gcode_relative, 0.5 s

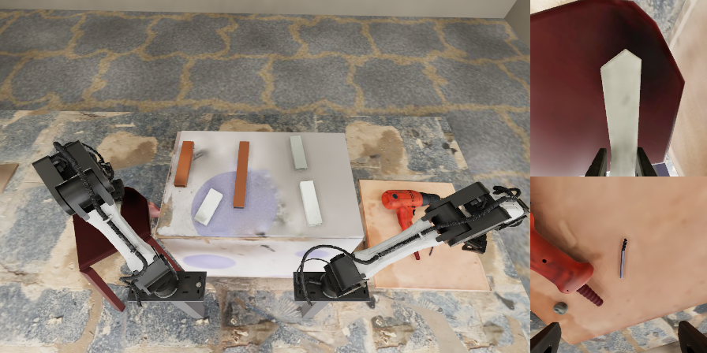R 160 -658 103, 4 7 -100, -53 -85 -8, 93. L 281 464 118, 7 0 -100, 31 -95 2, 22. Camera -186 -30 1007, 55 -1 -84, 0 -100 2

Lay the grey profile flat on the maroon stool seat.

T1 G91 G1 X0.0 Y0.0 Z0.0 A0.0 B0.0 C0.0 S93.6
T2 G91 G1 X-4.8 Y17.8 Z-12.8 A-0.3 B-0.2 C3.5 S0.0
